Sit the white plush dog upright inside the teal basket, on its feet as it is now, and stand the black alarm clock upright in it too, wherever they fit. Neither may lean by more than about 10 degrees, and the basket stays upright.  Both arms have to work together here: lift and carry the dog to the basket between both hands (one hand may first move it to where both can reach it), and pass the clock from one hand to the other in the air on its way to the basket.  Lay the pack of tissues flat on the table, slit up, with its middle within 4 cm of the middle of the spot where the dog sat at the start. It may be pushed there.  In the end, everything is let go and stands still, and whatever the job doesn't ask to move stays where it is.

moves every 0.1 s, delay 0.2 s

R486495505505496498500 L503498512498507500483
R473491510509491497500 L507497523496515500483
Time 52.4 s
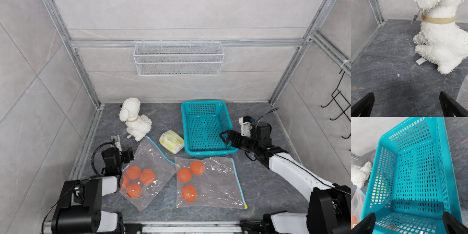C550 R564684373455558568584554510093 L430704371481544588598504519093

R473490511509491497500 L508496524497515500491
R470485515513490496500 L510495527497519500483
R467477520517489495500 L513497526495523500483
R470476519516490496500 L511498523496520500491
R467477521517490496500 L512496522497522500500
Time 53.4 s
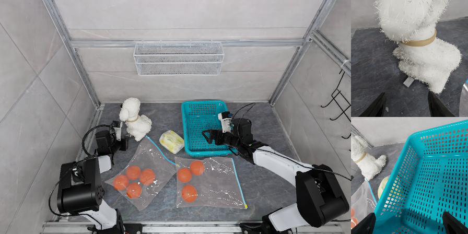C550 R540682380442548565581541542086 L434701390518549585598501479060

R462486520517489496490 L507496514502522497500
R460487520518489496490 L507495513503523496500
R461486520517490497495 L505496512503522495500
R459488519517489497491 L503494511504522495500
R458488520517489497491 L503493508506523494500
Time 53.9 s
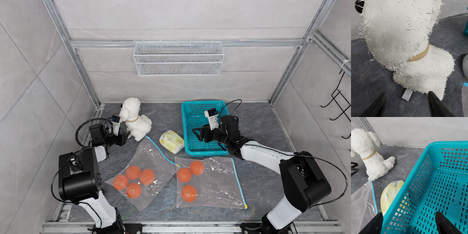C550 R526683385435543563576531557073 L434700396536547581592499460060

R460488519517490497495 L503493506506521494500
R458490518517489497490 L500493504507521493500
R459490516516489497491 L500492503508520492500
R460490516515489497495 L498491502509519492500
R471490510512491498500 L501494499506515494500
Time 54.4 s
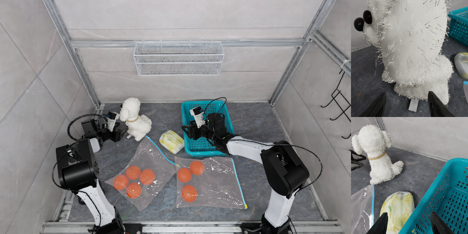C550 R512683392430537561569518570056 L432698401555538574581497442060

R475491508511492498491 L502493498506514494500
R477492507510493499491 L501493498505512495500
R476492507509493499495 L499494499505511495500
R478494505508493499500 L498496498504509495500
R480494504507493499500 L499497497504509495500
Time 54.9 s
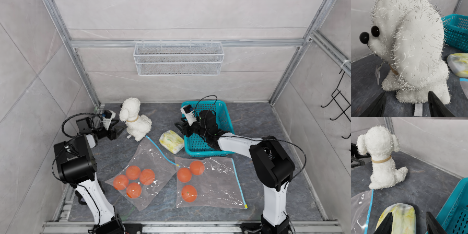C550 R503683396426533558564509576046 L430695402566530569573498432060

R483494504506494500500 L499498497503508495500
R483495503506495500500 L499497498503507495500
R484496503505495500500 L499497498503507496500
R483496503505495500500 L499497498503507496500
R485494503505495500500 L499498498502506496500
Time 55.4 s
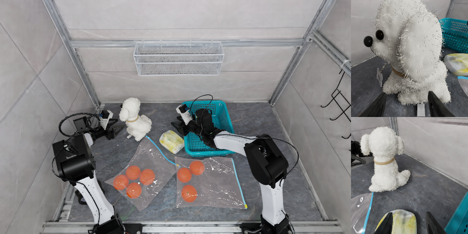C550 R499683397424532556561504579046 L429695402571525566569499427060

R489495501504496500500 L499499497501504496500
R491495500503497500500 L500499496500503497500
R492496499503497500500 L501499497500503497500
R492496500502497500500 L501499497500503497500
R492496500502497500500 L500499497500503497500
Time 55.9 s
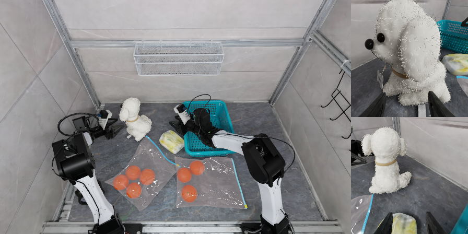C550 R497683398423531556559502581046 L429694402572523565567499426060

R494497500 L500500498500502498500
R496500499
R499503499
R499502500
hold
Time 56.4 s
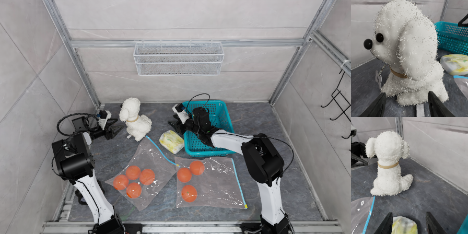C550 R495681398421529554557500582046 L429694402574521563565498424060

hold
hold
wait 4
L510499510
L520497520
L525497524
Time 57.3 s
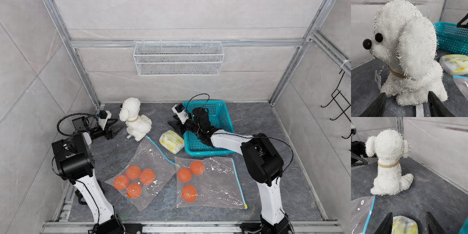C550 R495682398421530554557501582046 L429694402575521563565498424060

L527498525
L527498521
L527499518500496501500
L532499514500496500500
L539501510499497500500
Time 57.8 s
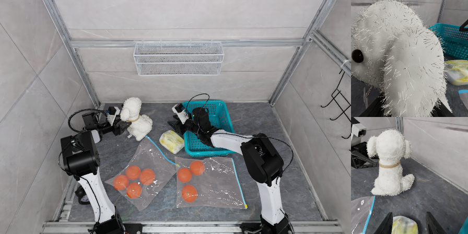C550 R495682398421530554557501582046 L440693409576521561563498422060

L539502507499496500500
L533501506499496500500
L526499505499495500500
L514496504500495500500
L511496503500495500500
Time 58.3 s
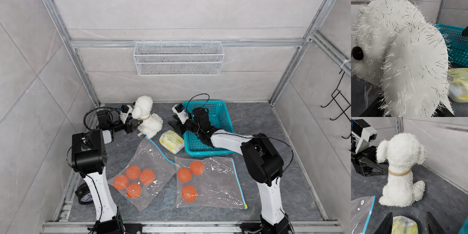C550 R495682398421530554557501582046 L455695411577521560562498422060

L510496503500496500500
L513495502500496500500
L513495501
L512496501
L511495501
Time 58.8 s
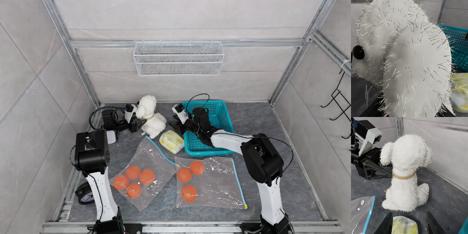C550 R495682398421530554557501582046 L459695413576522562564497423060

L510495500
L510495500
L507495499
L505495499
L503495499
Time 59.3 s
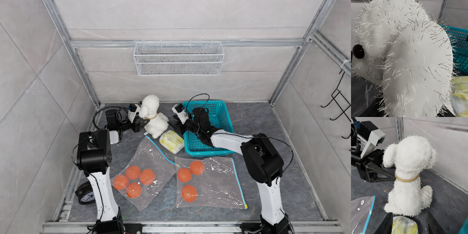C550 R495682398421530554557501582046 L463695413575522562564497423060

L502495499
L502495499
L502495499
L502494499
L502494499
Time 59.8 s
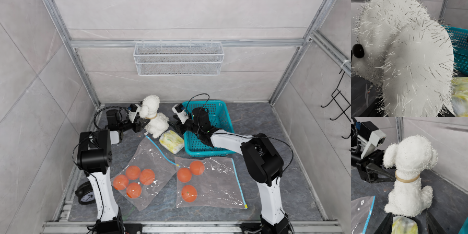C550 R495682398421530554557501582046 L463695413574522563565497424060

L501494500
L500494500
L499495500
L499496500
L499498500
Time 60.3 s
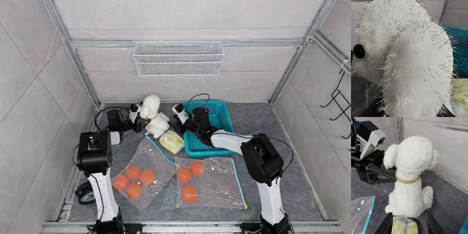C550 R495682398421530554557501582046 L464694413574522564566497425060

hold
hold
R495503513505497498493 L499501501501504500506
R490505527509492495493 L499501503501508500506
R491507527509492494500 L500502503500508500500
R492514527508490492493 L500505504500511500508
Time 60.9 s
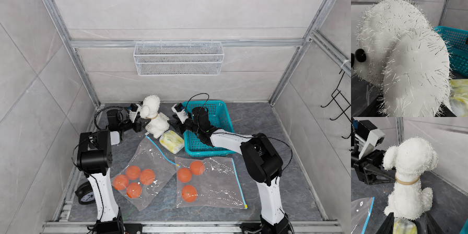C550 R492680401420527554555497583040 L464693413575521562564498423065

R493516529509489491493 L499515502497512500508
R486515530509489492494 L500519503497514500509
R485519526507490492500 L502519503496515500505
R483523517502493493500 L506519502496516499500
R482522512500495495500 L508519502496516499500
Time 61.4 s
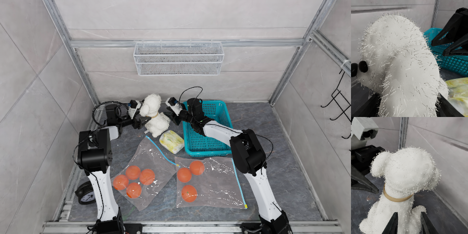C550 R486683415417526549546481587031 L464691416582521554555501416077

R483521509498497496500 L509520500495515498500
R482520506497497497500 L509520499495515498500
R485517502497498497500 L509520497495512498500
R490516500497498498500 L507519496495510498500
R496508499497499498500 L506512493495508497500
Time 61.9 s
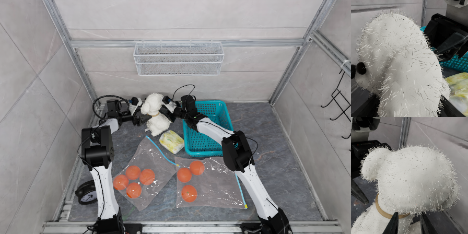C550 R479686421416527547542478588031 L466691419588522543543502410077

R498500498498499498500 L505503494495506497500
R499492496498499498500 L505495493496505497500
R499484496 L505487493497505497500
R500473494 L506476491498505497500
R501463492 L508465489499505497500
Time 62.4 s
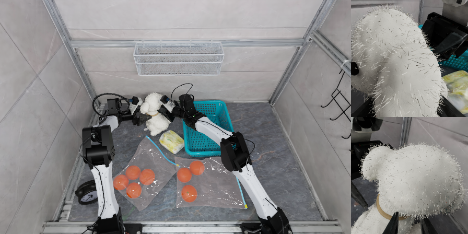C550 R479686421417530546542480589031 L466692418589523539541498409077

R503452489 L509454487501505497500
R505440486 L511444486502505498500
R506428483504499502500 L514439484503504498500
R507421480505498503500 L516440481502504498500
R508420478505498503500 L518445478501503497500
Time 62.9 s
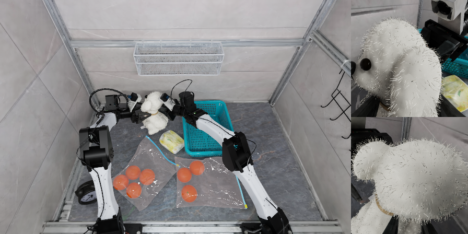C550 R480679418418534545542482589031 L467677415589523539541498409077

R509423475505497503500 L518452477498503497500
R509427474504497502500 L518458476496502497500
R509429473504496502500 L518460476495502498500
R506444478503496502500 L515475482495502498500
R503457482503496503500 L511489487495502498500
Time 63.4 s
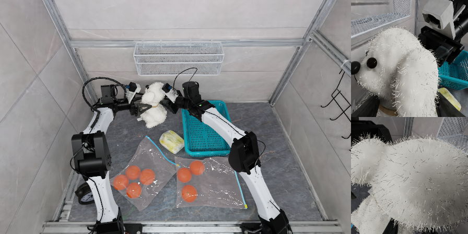C550 R483661414417533545541481589031 L470658409589521540541502409077

R501468486503497503500 L509500492495503498500
R500473488503497503500 L508505494494503498500
R500472488504497503500 L508505495495503498500
R500471489504497503500 L508504495496503498500
R499472489505497504500 L507503496497503499500
